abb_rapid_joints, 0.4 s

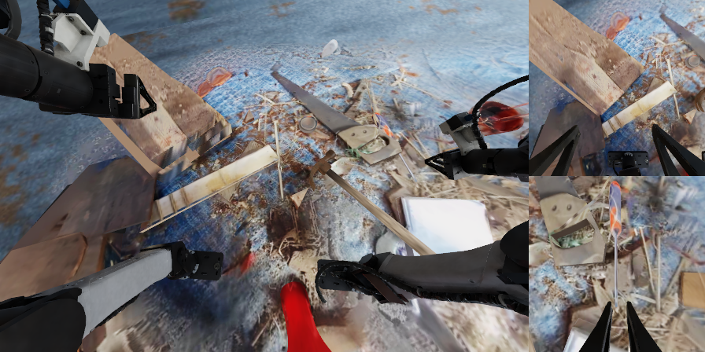R joints -45 101 73 -48 -25 -62, 310 -442 90, 46 15 -88, 34 -94 2, 20. L joints 12 77 99 -82 5 11, 280 276 306, 49 2 -87, -1 -100 -2, 93. Camera 56 1 554, 37 5 -93, 6 -100 -3
T_ROB_R: MoveAbsJ [-45.4,100.8,72.5,-47.6,-25.5,-62.1], vmax, fine, tool0;
T_ROB_R: g_MoveTo 20.5;
T_ROB_L: MoveAbsJ [12.4,76.8,98.5,-82.4,5.0,11.5], vmax, fine, tool0;
T_ROB_L: g_MoveTo 93.2;

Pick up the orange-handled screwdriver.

T_ROB_R: MoveAbsJ [-45.3,102.9,70.8,-44.5,-27.7,-62.7], vmax, fine, tool0;
T_ROB_R: g_MoveTo 20.1;
